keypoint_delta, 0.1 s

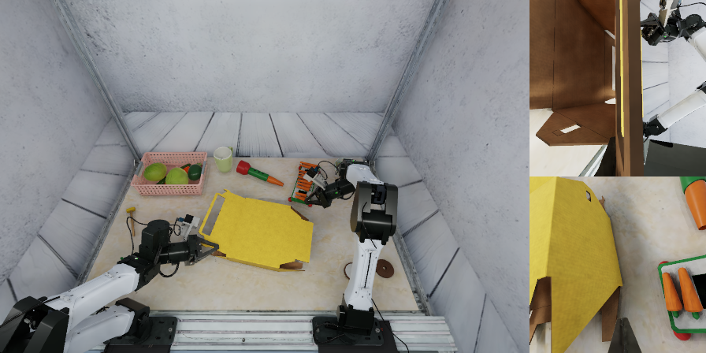R 170 782 566, -77 64 4, 37 39 85, 0. L -153 738 353, 89 35 30, 39 -92 -8, 2. Camera 875, 0 75 66, 100 -1 0

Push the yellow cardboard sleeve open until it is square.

R465499526510510483516518474 L501498501496506502500498501
